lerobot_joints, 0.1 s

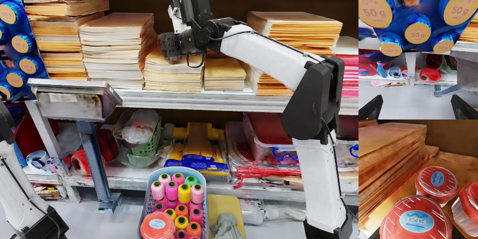R joints 43 114 126 -31 15 5, 457 50 140, 85 43 -31, 45 -89 0, 67. L joints 64 91 94 -61 50 47, 278 577 40, 83 -4 -56, -1 -100 6, 95. Camera -246 -4 305, 84 5 -53, 5 -100 -2
{"right_j1.pos": 42.6, "right_j2.pos": 114.0, "right_j3.pos": 126.0, "right_j4.pos": -30.6, "right_j5.pos": 15.1, "right_j6.pos": 5.0, "right_grip.pos": 71, "left_j1.pos": 63.6, "left_j2.pos": 91.2, "left_j3.pos": 93.6, "left_j4.pos": -61.3, "left_j5.pos": 49.8, "left_j6.pos": 47.4, "left_grip.pos": 100}

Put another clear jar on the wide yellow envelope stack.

{"right_j1.pos": 42.9, "right_j2.pos": 114.0, "right_j3.pos": 125.6, "right_j4.pos": -29.2, "right_j5.pos": 15.4, "right_j6.pos": 4.1, "right_grip.pos": 59, "left_j1.pos": 63.6, "left_j2.pos": 91.2, "left_j3.pos": 93.6, "left_j4.pos": -61.3, "left_j5.pos": 49.8, "left_j6.pos": 47.4, "left_grip.pos": 100}
